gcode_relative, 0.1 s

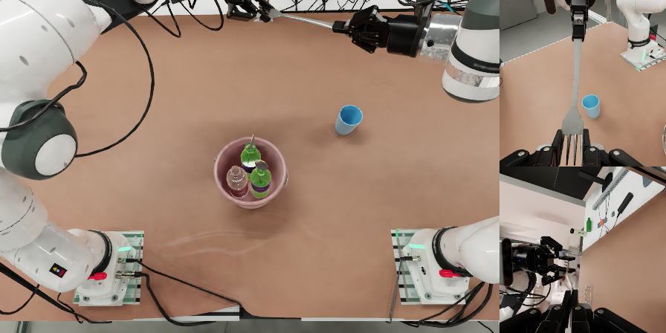R 461 -147 487, 46 84 -30, 6 -36 -93, 5. L 542 11 452, -19 -77 -61, -90 39 -22, 25. Camera -47 49 1027, 32 1 -95, -1 -100 -2

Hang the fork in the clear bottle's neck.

T1 G91 G1 X0.0 Y0.0 Z0.0 A0.0 B0.0 C0.0 S3.5
T2 G91 G1 X0.0 Y0.0 Z0.0 A0.0 B0.0 C0.0 S0.0
